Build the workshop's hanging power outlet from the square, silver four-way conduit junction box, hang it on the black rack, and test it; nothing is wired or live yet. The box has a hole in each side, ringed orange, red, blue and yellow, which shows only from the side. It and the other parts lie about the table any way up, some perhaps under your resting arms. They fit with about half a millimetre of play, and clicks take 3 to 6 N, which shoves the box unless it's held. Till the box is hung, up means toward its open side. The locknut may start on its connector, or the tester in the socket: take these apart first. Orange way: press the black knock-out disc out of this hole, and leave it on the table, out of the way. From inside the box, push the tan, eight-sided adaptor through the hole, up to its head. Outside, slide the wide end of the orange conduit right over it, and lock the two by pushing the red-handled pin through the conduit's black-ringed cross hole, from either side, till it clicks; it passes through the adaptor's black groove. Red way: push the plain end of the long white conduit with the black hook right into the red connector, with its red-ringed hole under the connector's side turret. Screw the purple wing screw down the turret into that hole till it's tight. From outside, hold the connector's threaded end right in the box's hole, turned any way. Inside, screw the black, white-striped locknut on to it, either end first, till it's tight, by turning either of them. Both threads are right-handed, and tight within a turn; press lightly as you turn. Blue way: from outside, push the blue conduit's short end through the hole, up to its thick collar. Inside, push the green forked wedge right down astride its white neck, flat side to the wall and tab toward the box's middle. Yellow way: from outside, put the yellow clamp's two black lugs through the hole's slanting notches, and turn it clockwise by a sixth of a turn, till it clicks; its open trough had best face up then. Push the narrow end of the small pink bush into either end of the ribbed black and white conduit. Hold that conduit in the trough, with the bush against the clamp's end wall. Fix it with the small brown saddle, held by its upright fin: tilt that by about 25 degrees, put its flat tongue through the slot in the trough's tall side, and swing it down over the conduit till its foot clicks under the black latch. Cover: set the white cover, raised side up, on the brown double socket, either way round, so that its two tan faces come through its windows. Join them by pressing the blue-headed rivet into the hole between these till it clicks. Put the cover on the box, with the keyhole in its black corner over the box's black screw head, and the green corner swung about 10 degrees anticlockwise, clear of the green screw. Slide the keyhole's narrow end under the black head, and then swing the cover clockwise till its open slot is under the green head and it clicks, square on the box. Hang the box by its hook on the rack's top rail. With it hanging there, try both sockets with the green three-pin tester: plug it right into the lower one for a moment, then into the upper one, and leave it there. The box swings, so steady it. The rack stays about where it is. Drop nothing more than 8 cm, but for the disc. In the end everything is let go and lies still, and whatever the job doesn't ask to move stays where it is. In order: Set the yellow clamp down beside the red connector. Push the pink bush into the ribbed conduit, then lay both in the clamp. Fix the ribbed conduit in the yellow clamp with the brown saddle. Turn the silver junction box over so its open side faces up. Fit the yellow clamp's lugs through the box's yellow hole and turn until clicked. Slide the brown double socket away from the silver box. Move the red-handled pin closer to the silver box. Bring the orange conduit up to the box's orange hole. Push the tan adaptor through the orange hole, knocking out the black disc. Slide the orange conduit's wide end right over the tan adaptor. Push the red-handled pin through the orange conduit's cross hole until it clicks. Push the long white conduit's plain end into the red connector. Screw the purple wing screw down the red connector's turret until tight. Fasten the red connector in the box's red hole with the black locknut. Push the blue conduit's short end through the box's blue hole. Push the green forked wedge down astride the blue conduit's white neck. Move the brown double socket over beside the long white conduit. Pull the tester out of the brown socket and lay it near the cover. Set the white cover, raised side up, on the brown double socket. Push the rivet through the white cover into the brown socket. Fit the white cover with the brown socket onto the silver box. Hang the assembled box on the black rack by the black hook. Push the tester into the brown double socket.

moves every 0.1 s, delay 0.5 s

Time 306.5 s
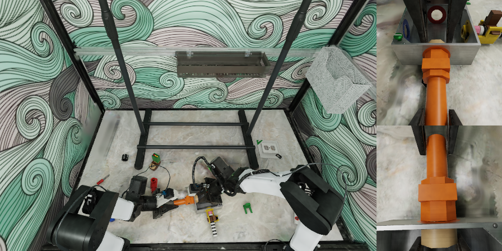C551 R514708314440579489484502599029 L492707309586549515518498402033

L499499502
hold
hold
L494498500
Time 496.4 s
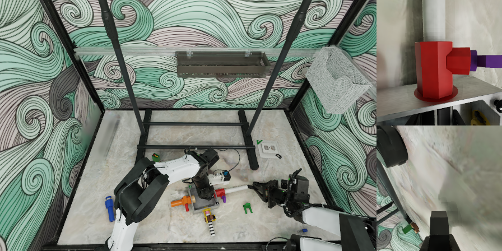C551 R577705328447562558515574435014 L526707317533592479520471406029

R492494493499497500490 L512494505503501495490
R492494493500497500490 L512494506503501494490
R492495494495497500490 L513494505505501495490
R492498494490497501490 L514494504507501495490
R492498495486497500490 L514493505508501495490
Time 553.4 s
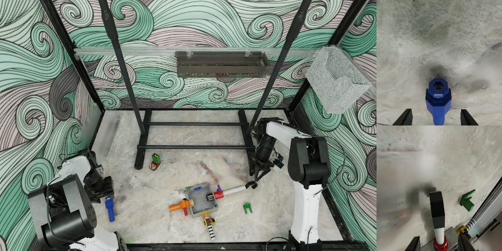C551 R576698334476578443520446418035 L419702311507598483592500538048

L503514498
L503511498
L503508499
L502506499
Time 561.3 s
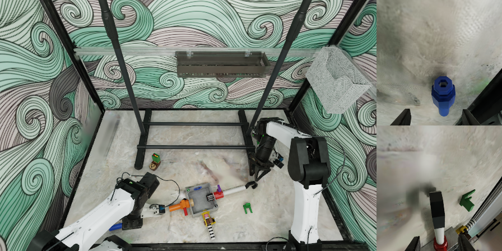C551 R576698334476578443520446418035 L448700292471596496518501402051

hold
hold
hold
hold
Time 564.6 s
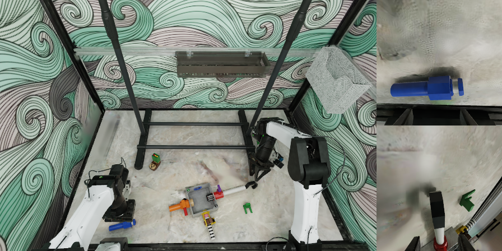C551 R576698334476578443520446418035 L442698291499599485600502507047

L496503497500472498495
L496503496500472498500
L496503496499472498500
L497504496499473498500
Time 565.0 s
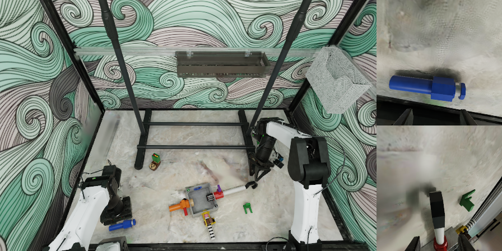C551 R576698334476578443520446418036 L441697291504599486594500534047

L497504495499473498500
L497505495499473498500
L497505495498473498500
L498505495498473498500
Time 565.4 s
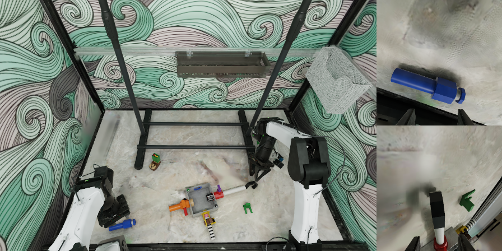C551 R576698334476578443520446418036 L439697291510599489581498558043

L498505496498473498500
L497505496498473498500
L497505496498472498500
L497505496498472498500
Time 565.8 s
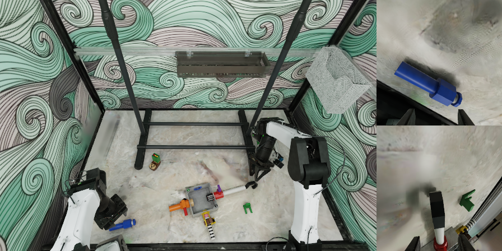C551 R576698334476578443520446418036 L438697291514599492565497576043

L497505496499472497500
L497505497499473497500
L497505497499473497500
L497505497498473497500
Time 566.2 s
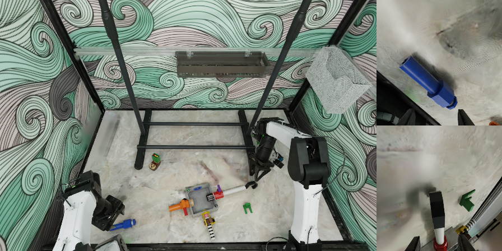C551 R576698334476578443520446418036 L437697291518598496540497592043

L497506497498473497500
L498506497498477497500
L498506498499481498500
L499505498499487499500
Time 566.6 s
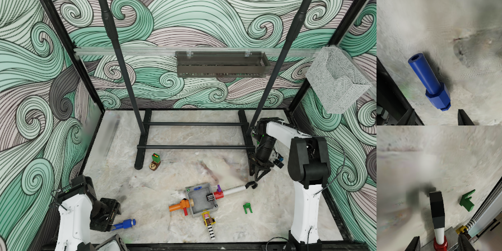C551 R576698334476578443520446418036 L436697290522598500513497599043

L500505498500492499500
L500505498500496500500
L500506497
L500506497
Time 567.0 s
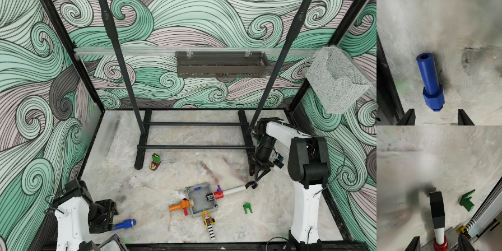C551 R576698334476578443520446418036 L435697290524597504490498600043

L500506497
L500504498
L499502499
hold
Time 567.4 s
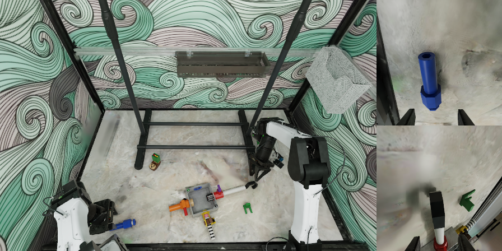C551 R576698334476578443520446418036 L434697290525597506481498598043

hold
hold
hold
L502507499500501496500
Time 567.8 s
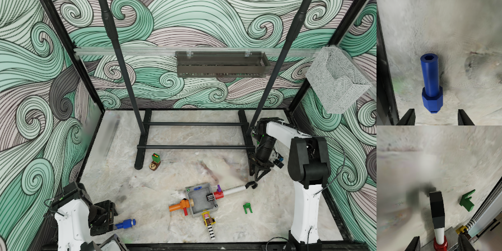C551 R576698334476578443520446418036 L435698290525597506480499598043

L503514499500503493500
L505519499500504491500
L506518502502505493500
L504515504504505495500
L503511505504504497500
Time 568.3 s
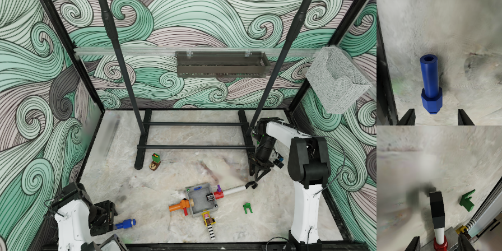C551 R576698334476578443520446418036 L434698290524597507479498598043

L502509504503503498500
L502508504503503498500
L503508503502503499500
L504509502501503499500
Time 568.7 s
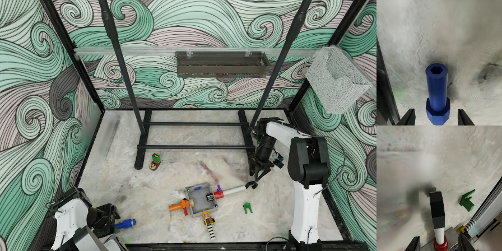C551 R576698334476578443520446418036 L436704288532595504480503598043

L504508502
L503505502
L502503502
L502501502
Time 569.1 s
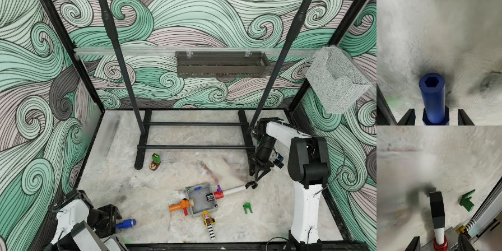C551 R576698334476578443520446418036 L436707289534594506481501598043

L503501501
L504500500
L504500500
L504500500500501498460
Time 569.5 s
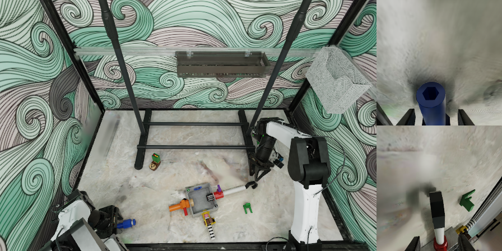C551 R576698334476578443520446418036 L437709289533594506482500598043

L503500499500501498460
L502500500500501499481
L501500500500500499481
L500500499500500499481
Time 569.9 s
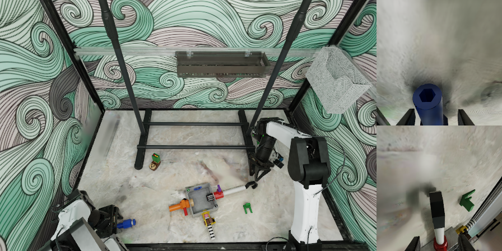C551 R576698334476578443520446418036 L437710289533594506482500598043

L500500499
hold
hold
hold
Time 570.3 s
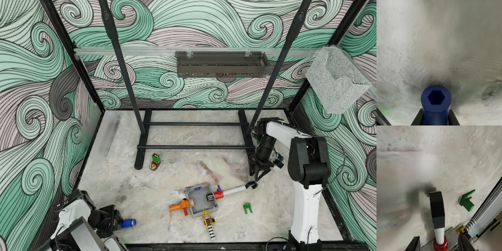C551 R576698334476578443520446418036 L437710289534594506483500598020

hold
hold
R492497493502498501500 L500490499
R485494488504495502500 L500481499
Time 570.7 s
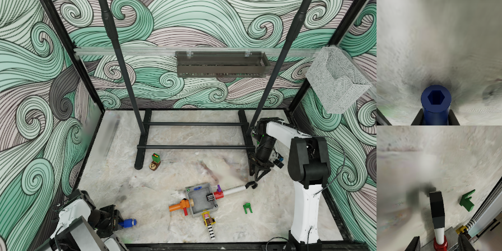C551 R576698334476578443520446418036 L437710289535594506483500599020

R476489481509492504500 L500474500
R468483483517489506500 L498471502
R471484493520491507500 L499477501
R470491499524492509500 L501485499
R469499500525491511500 L501491499
R470505503526492511500 L499493501
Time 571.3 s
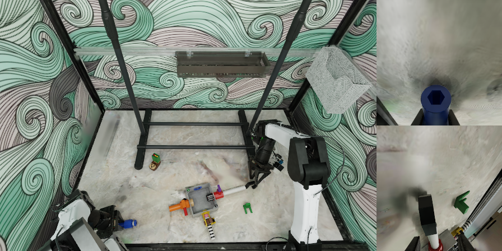C551 R575698329478576438522442421036 L438708289536593505483501599020

R466506506530490515500 L498494503
R464508507532489517500 L497495503
R467509511531491516500 L498497502
R468510515530488518500 L499498501
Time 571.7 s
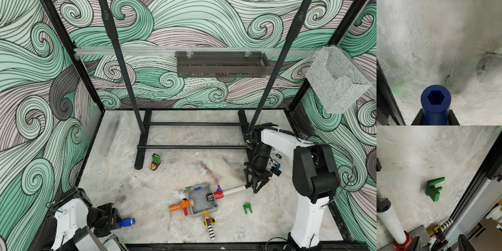C551 R568690316483576437532444423036 L438703289536593505483501599020

R469512518530486519500
R474515523527482519500
R478515530526478519500
R483516539524477519500
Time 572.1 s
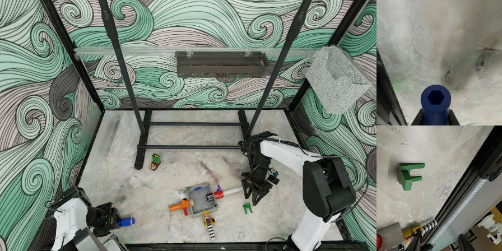C551 R563687304486580441543451424036 L438701289535593506483500599020

R487517542523476518500
R489518543521474516500
R491519544521473515500
R492519544520473515500
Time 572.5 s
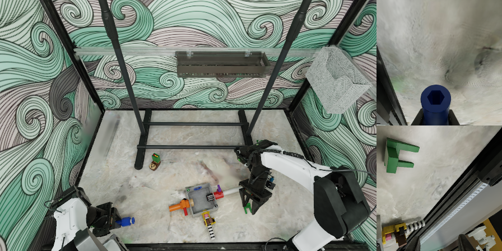C551 R561687297487583445555460427036 L438701289535593506483500599020

R494518542519473515500
R494518542518473515500
R495519541517472515500
R495520541516472515500
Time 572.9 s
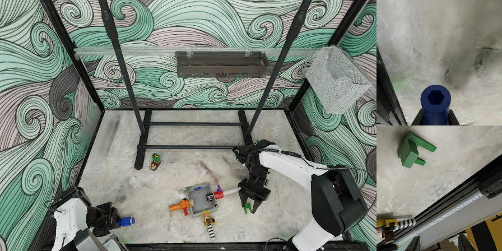C551 R561688298490583445575470441036 L438701289535593506483500599020

R495520541516473515500
R495520540515473516500
R495520540515474516500
R493520538516480514500
